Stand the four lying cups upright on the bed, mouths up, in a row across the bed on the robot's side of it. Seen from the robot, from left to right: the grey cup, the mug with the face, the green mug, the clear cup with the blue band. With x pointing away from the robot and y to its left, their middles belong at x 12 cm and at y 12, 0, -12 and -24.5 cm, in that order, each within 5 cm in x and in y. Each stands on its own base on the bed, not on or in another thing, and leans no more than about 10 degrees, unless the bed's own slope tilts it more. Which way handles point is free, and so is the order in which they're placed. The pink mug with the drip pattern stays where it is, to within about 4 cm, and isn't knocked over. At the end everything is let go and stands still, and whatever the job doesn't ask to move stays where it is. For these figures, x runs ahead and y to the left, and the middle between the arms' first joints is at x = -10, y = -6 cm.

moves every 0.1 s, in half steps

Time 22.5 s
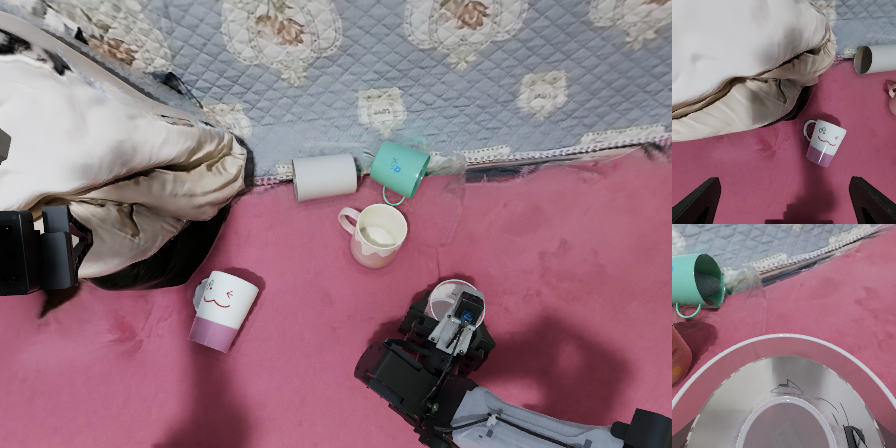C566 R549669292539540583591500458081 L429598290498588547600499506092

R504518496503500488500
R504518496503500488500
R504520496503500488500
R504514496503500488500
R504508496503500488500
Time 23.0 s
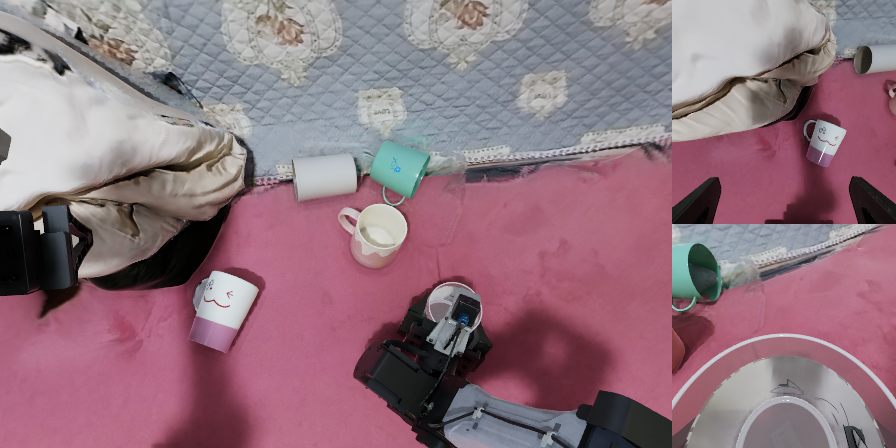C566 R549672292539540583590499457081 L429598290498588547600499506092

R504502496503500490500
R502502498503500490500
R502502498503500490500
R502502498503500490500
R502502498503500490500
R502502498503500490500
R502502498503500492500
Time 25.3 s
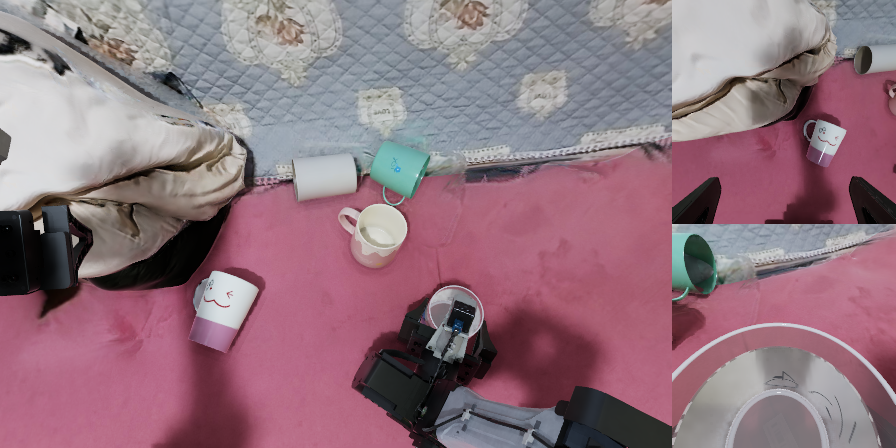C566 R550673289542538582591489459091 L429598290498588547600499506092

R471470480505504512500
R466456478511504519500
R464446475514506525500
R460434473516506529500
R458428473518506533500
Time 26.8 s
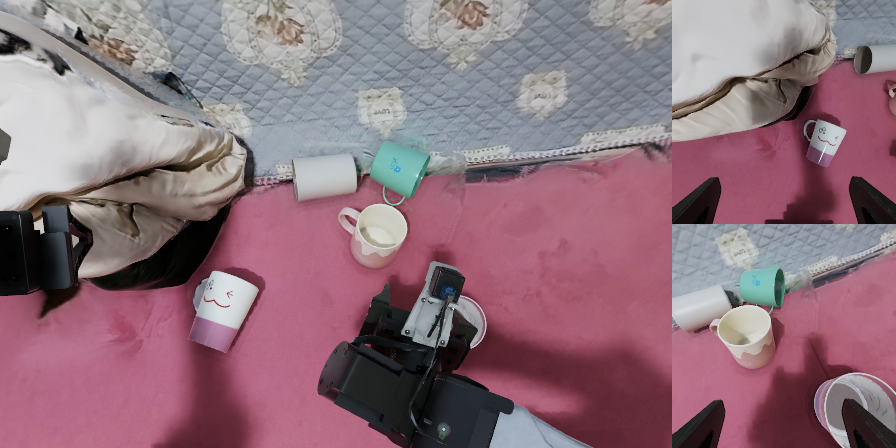C566 R529642290515556581596510475081 L429598290498588547600499506092

R497502568481454491490
R501514568483448491490
R501518546485454489490
R499520546486450493490
R496518556492448499490
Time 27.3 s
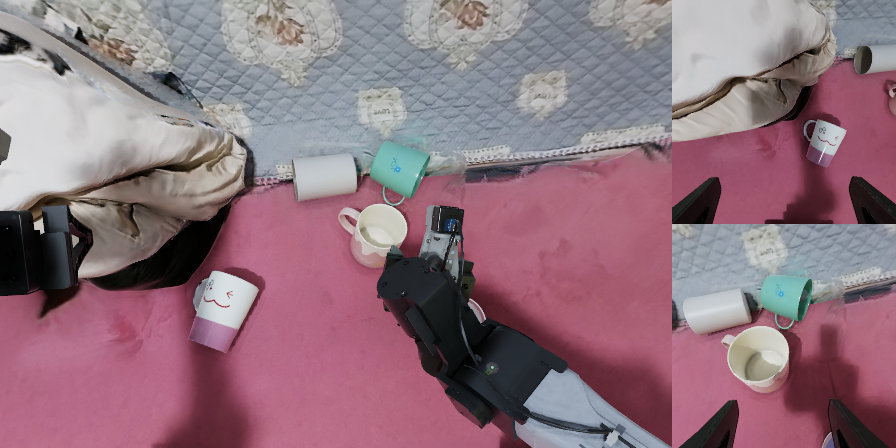C566 R531642306497560580599511495062 L429598290498588547600499506092

R499518548494454502490
R497530546494448500490
R498534552496446504490
R499530538496454504490
R498532534498448506490
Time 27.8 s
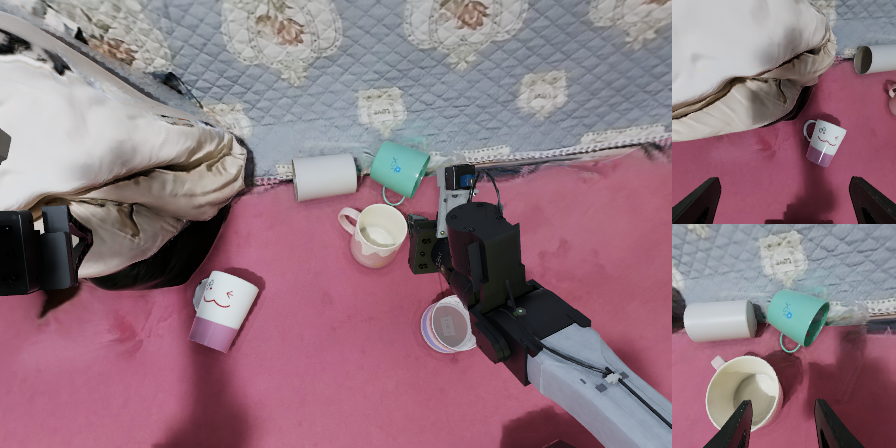C566 R535646319478559577598514516043 L429598290498588547600499506092

R499530544503444510493
R498526530501454508500
R496526524503450510500
R497512536511446517500
R511524545515444519500
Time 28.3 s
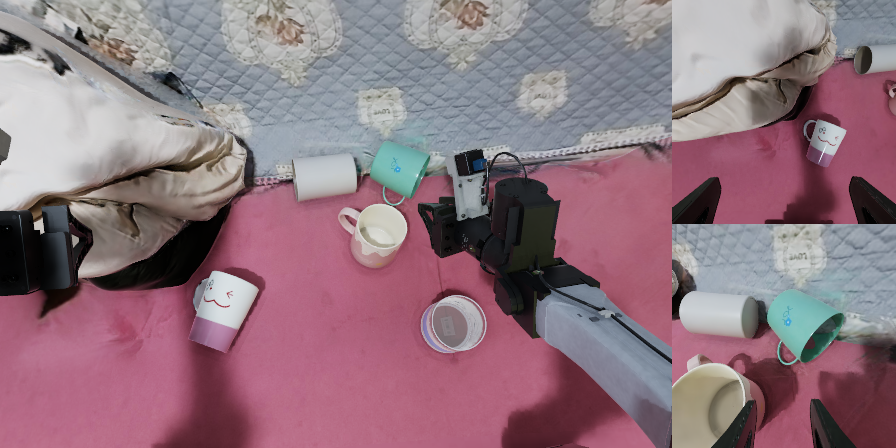C566 R541655329458557570590520538039 L429598290498588547600499506092

R505520544519440521500
R495514540522438524500
R490512533524440524500
R485500519521450520500
R483498511521458518500
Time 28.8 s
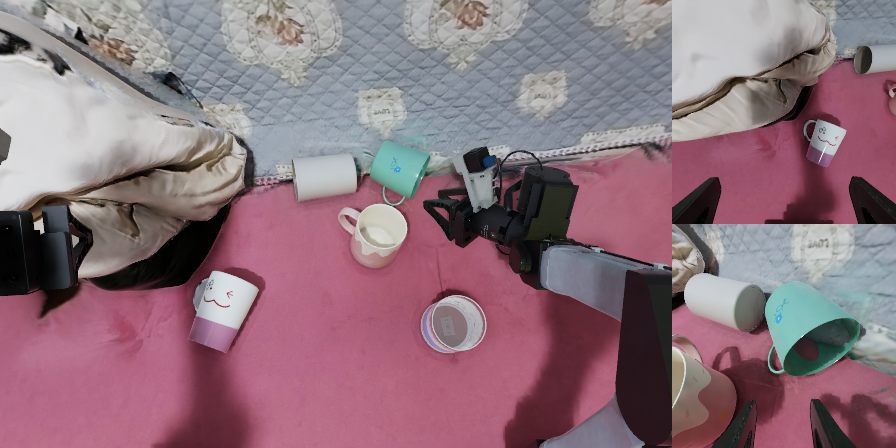C566 R543665336433546558573526563039 L429598290498588547600499506092

R485492513523464516500
R493498514519468515500
R497498510513472513500
R497492512515476511500
R495490510515480511500
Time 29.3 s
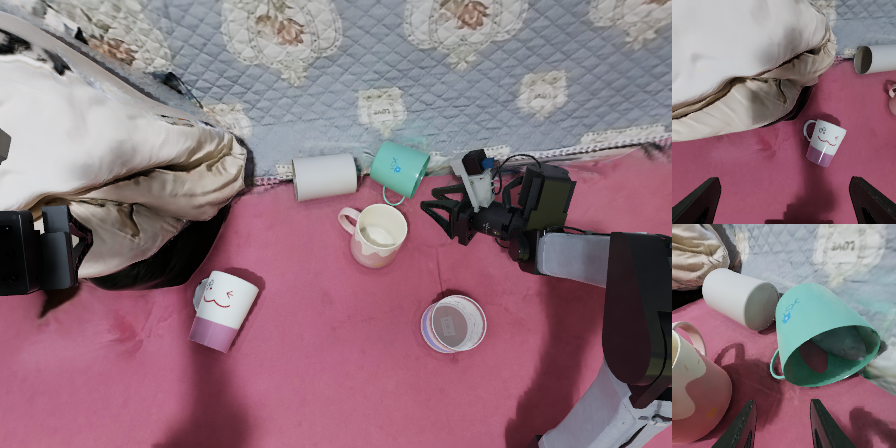C566 R542669338422538550561526575039 L429598290498588547600499506092

R497494508513482511500
R499494508511484511500
R501494512511484511500
R501490510511486509500
R501484508510490507500
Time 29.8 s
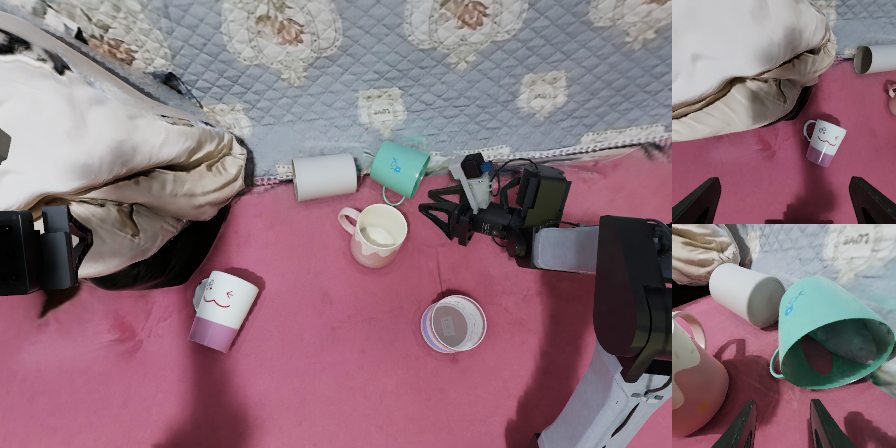C566 R542672338418534546555526579039 L429598290498588547600499506092

R502480506510492507500
R503478508510494505500
R503480508508496505500
R503482508506496504500
R503482508506496504500
R503482508506496504500
R503482508506496504500
R503482508506496504500
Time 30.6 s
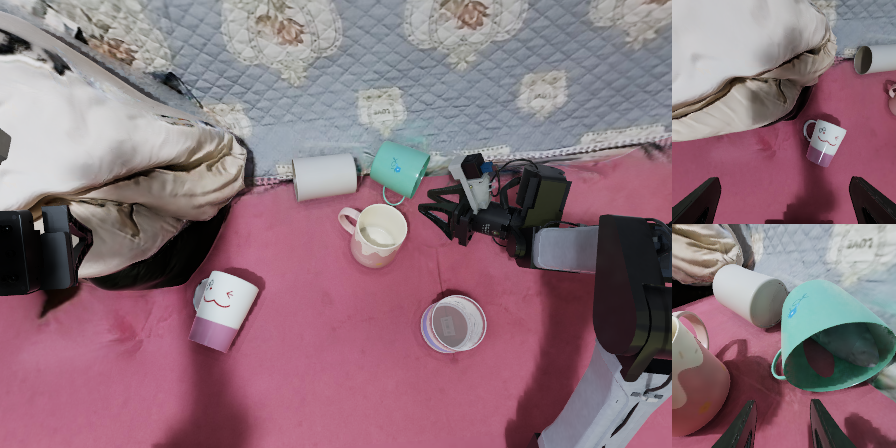C566 R542671338417532545554525581039 L429598290498588547600499506092

R503484508506496504500
R504488506504496504500
R502494502
R502496500
hold
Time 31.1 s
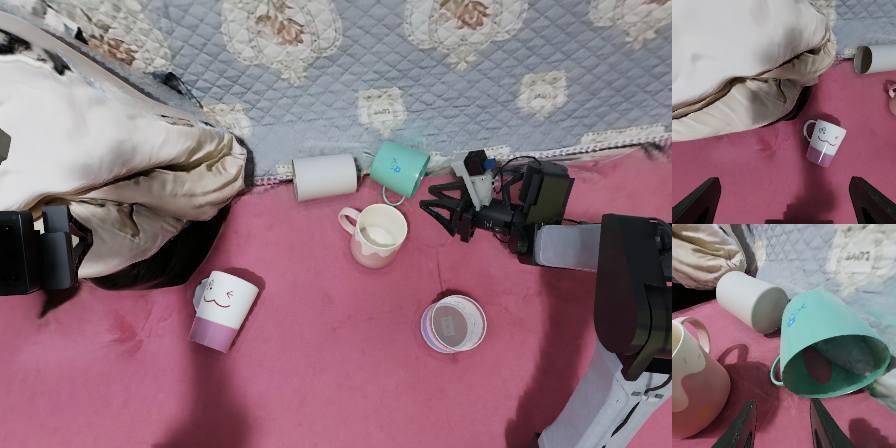C566 R542670339416530545552524582039 L429598290498588547600499506092

hold
hold
hold
hold
hold
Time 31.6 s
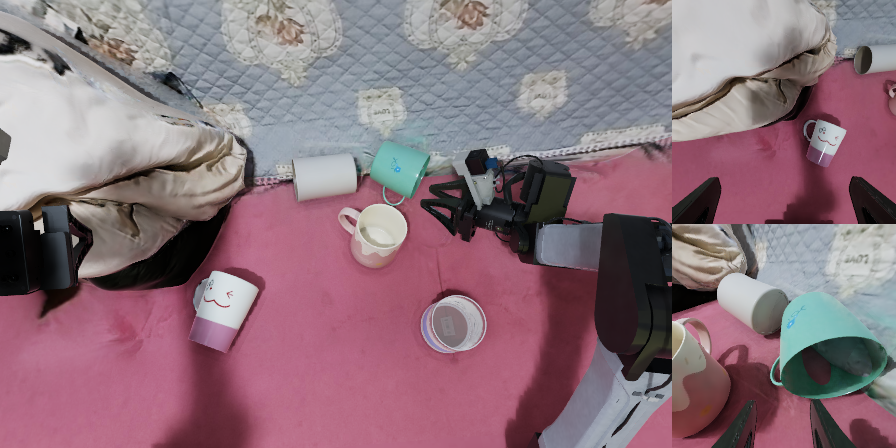C566 R542669339416530545552524582039 L429598290498588547600499506092

hold
hold
R485504507498502500500
R473508514
R463510519
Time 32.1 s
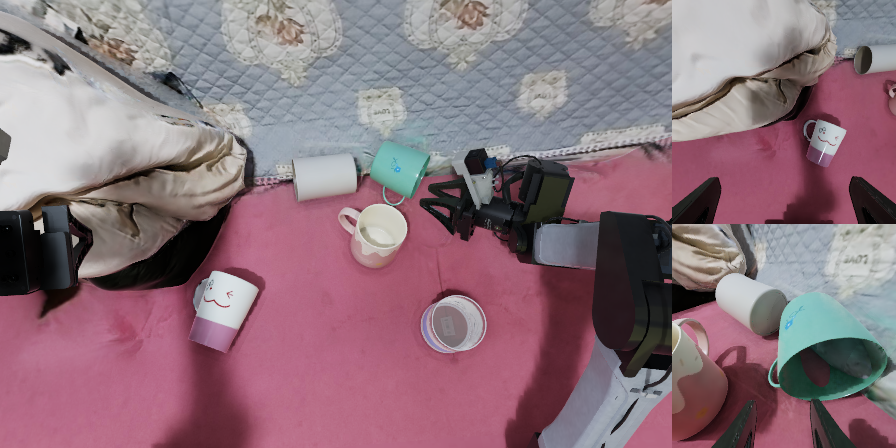C566 R541670340415529545552523582039 L429598290498588547600499506092

R454512523496504500500
R456514523494504500500
R460516523494506500500
R469512520496506498500
R473510516496506498500
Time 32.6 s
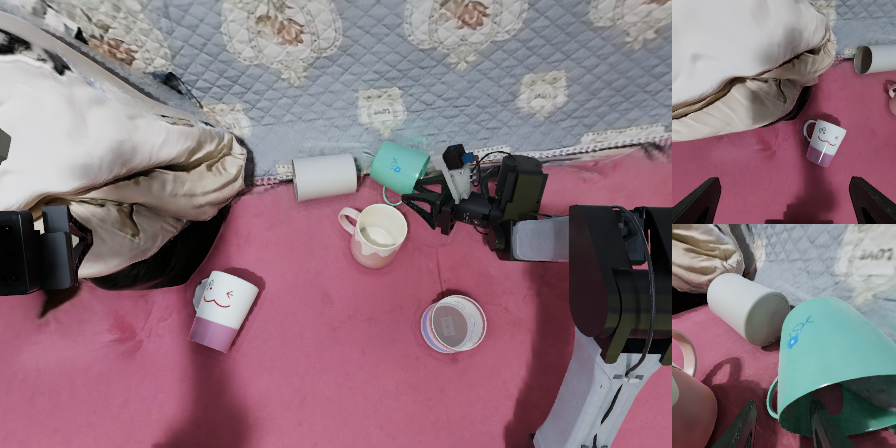C566 R534673343415530544551524582038 L429598290498588547600499506092

R481504513498506498500
R485504511
R487502507498504500495
R490502505498504500495
R490500505498502500490
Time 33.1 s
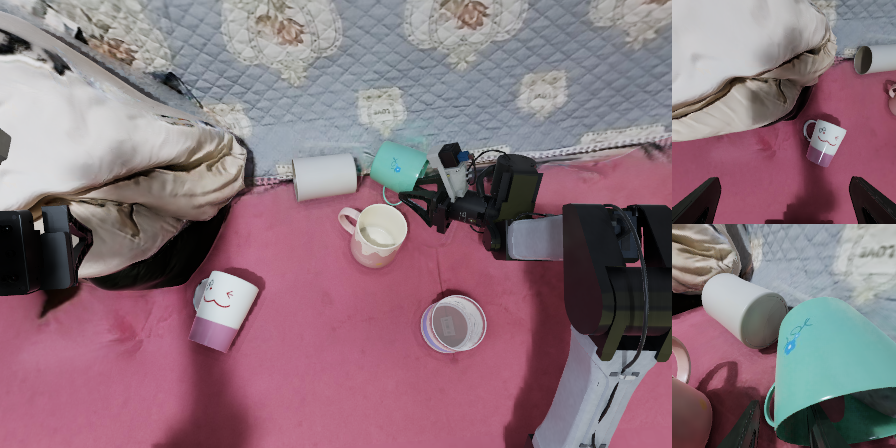C566 R533673344416530545552525581032 L429598290498588547600499506092

R490500505500502498490
R490500503500502498490
R490502501498502498490
R490502501498502498490
R490502501498502498491
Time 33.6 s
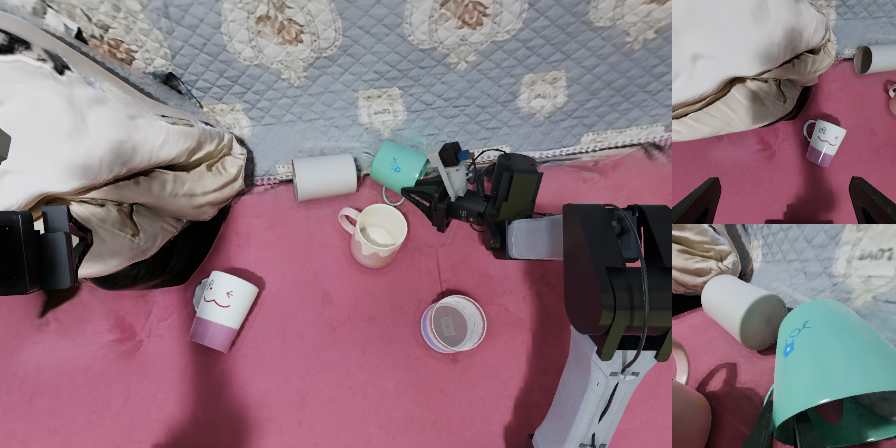C566 R533673345416530545552525582013 L429598290498588547600499506092

R490502501498502498492
R490502501500502498494
R492502501500502500495
R496502502498502500495
hold
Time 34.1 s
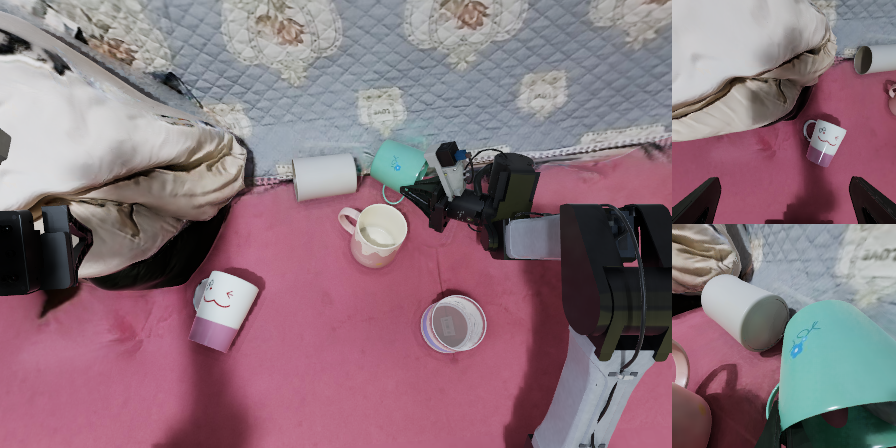C566 R532673345416530545552525582005 L429598290498588547600499506092

hold
R498502502498502500505
R500478500500502500500
R504452500
R504416496502502496500
R506384496507502492500
R506394504515502493500
R503418510523500494500
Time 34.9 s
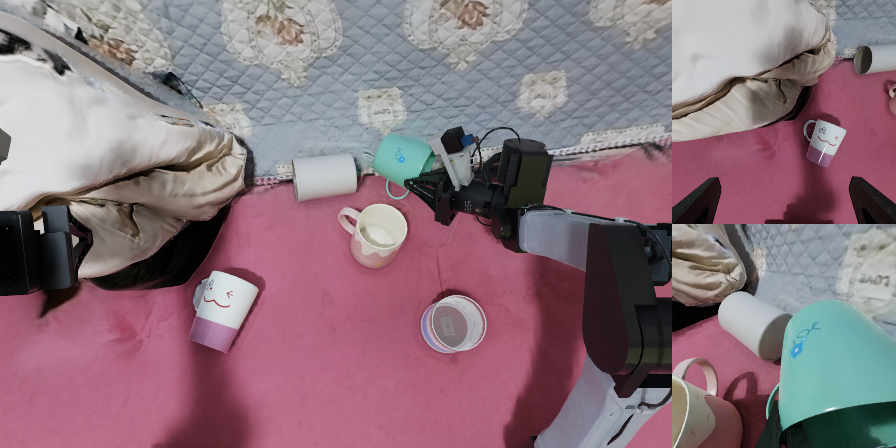C566 R533663343417534544554528579005 L429598290498588547600499506092

R501454508516500495500
R502472502512498497500
R500468504512498499500
R500468504512498499500
R500468504512498499500
R500468504512498499500
R500468504512498499500
R500468504512498499500
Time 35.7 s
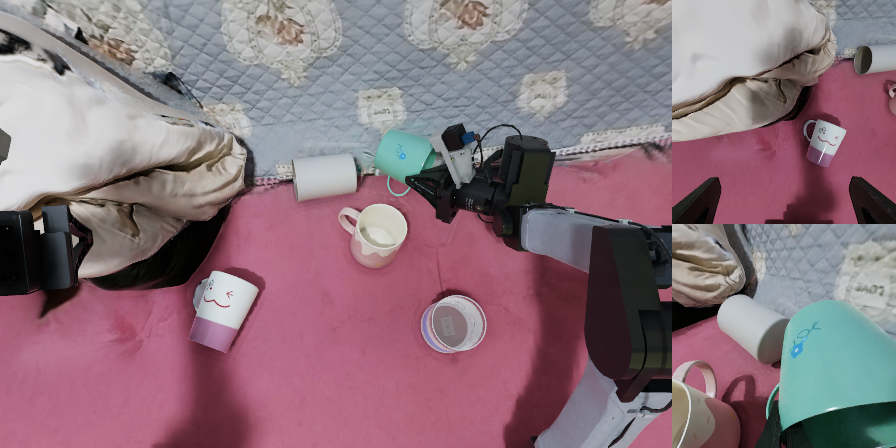C566 R533662344418535545555527579005 L429598290498588547600499506092

R500468504512498499500
R500468504510498501500
R500472502508500501500
R500482502
R500490500
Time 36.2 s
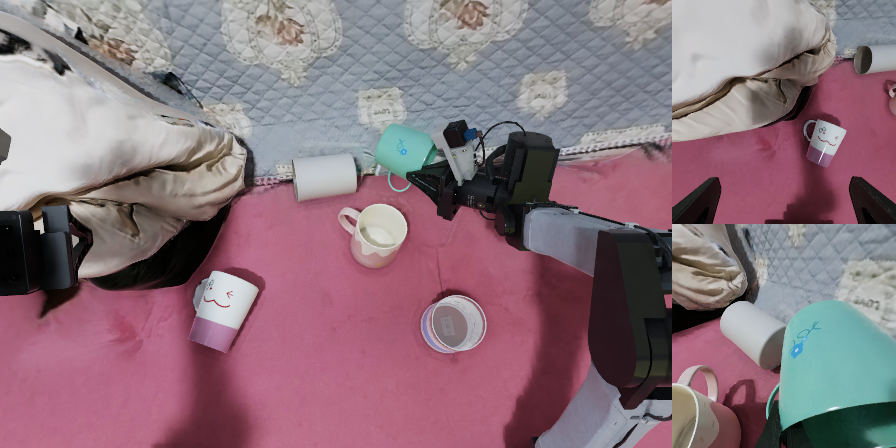C566 R533659344418534546554523581005 L429598290498588547600499506092

R500492500
R500492500
R500492500
R500492500
R500492500
R500494500
R500496500
hold
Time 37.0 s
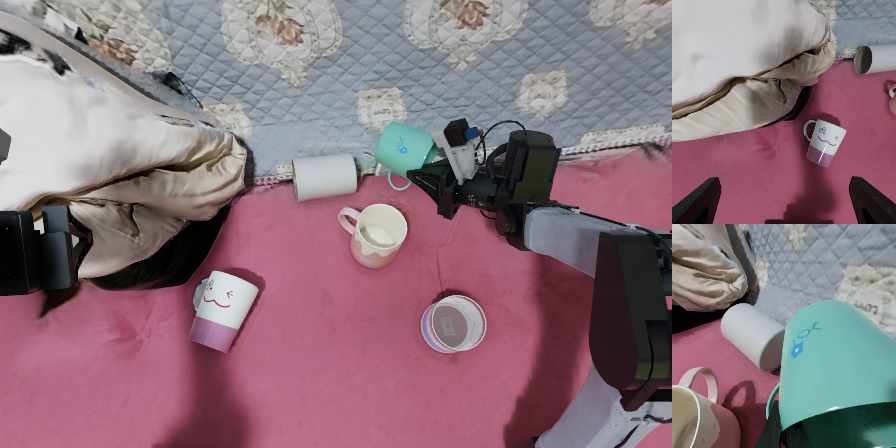C566 R533658344418533546554522581005 L429598290498588547600499506092

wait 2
R494476496498500494500
R487454491499500488500
R471422486502498476500
R457402485506498468500
R440406468507494460500
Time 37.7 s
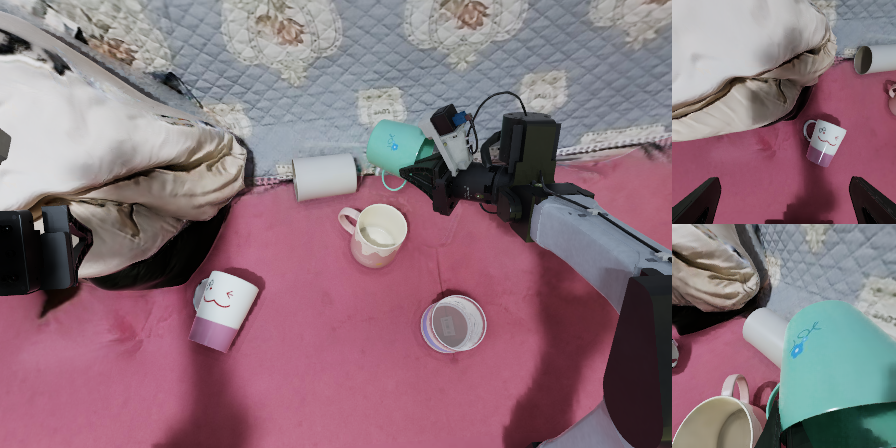C566 R527646338421545541555523580005 L429598290498588547600499506092

R431420453503492454500
R435452449501492454500
R447472454503492458500
R461488459499494462500
R465496455497494462500
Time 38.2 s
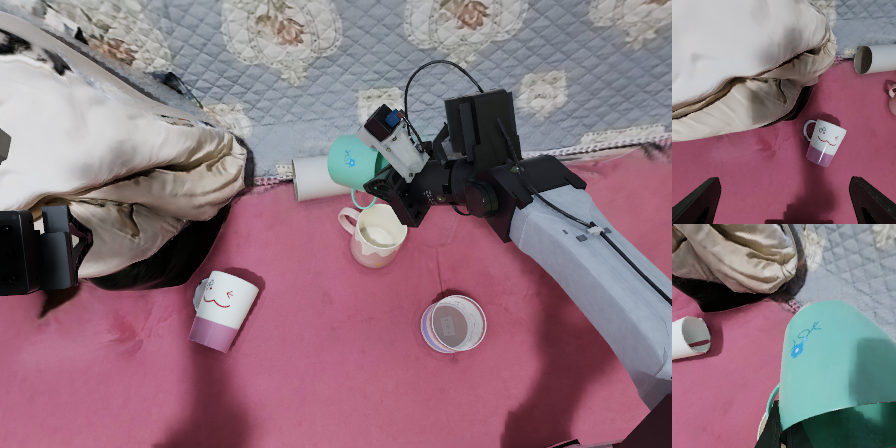C566 R513636324432566531551514585005 L429598290498588547600499506092

R463494451497494464500
R465492453498494466500
R469494450498492466500
R474500444495492464500
R479504452496494468500
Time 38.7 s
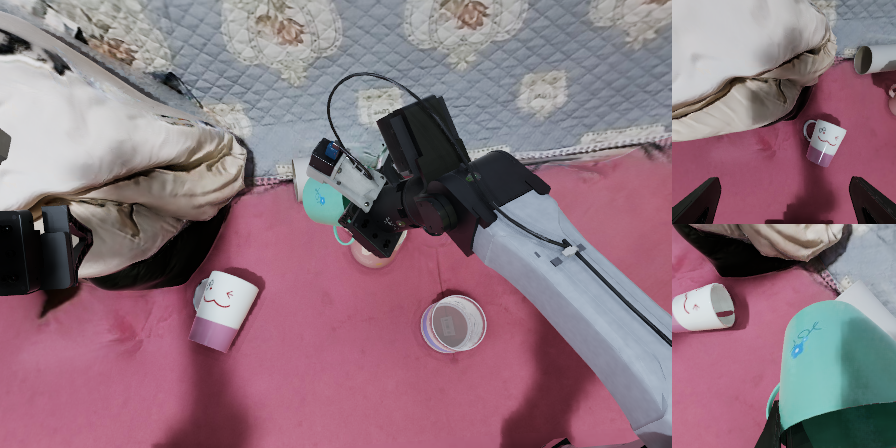C566 R504636310446582520545508589005 L429598290498588547600499506092

R483508451496494466500
R490516443491496461500
R493516457492498467500
R499524460492498465500
R510538451489498457500
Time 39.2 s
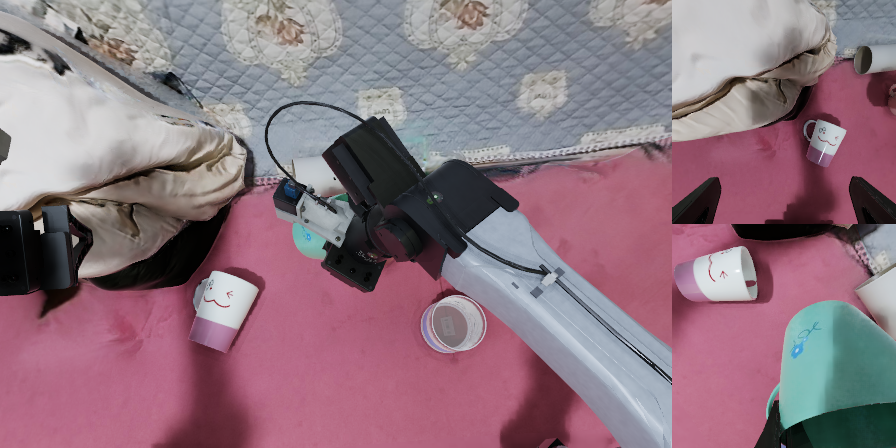C566 R502635297463592512540504592005 L429598290498588547600499506092

R516548441484496449500
R522552443484496447500
R531550452486498445500
R535550454488498445500
R537552457490498445500
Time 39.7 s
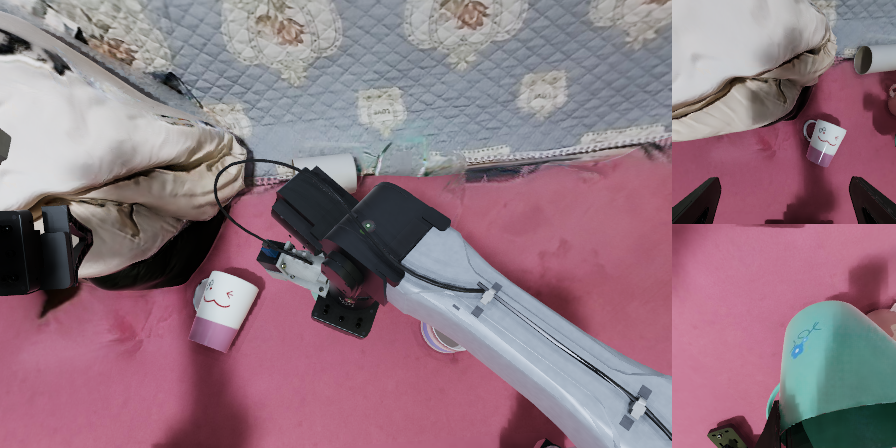C566 R506641282493600499535503594005 L429598290498588547600499506092

R539556459490496445500
R541566463490498449500
R538574471491498453500
R538570477491500459500
R535570480490500465500
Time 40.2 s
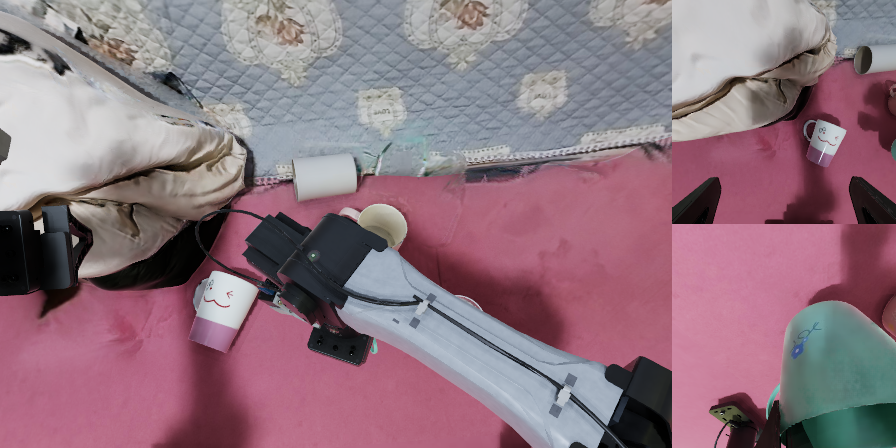C566 R510649275514599495532500595005 L429598290498588547600499506092

R531566486492502473500
R527566490494500477500
R523562492495500480500
R523554490493500479500
R523550490493500479500
